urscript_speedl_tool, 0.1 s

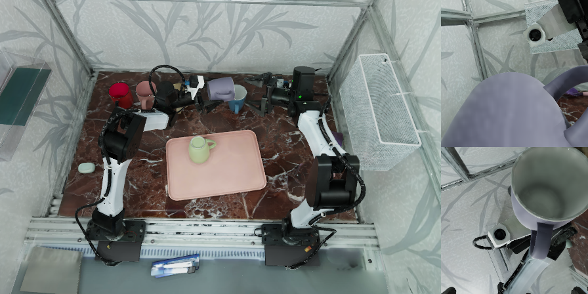R 102 698 570, -89 23 39, 8 92 -38, 76. L 2 776 634, 97 -12 19, 21 14 -97, 86. Camera 989, 2 89 46, 100 -2 0

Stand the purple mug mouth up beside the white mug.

speedl(in_tool([-0.002, -0.005, -0.001, -0.03, 0.02, 0.01]), a=5) # right
rq_move(54) # right
speedl(in_tool([0.000, 0.000, 0.000, 0.00, 0.00, 0.00]), a=5) # left
rq_move(136) # left
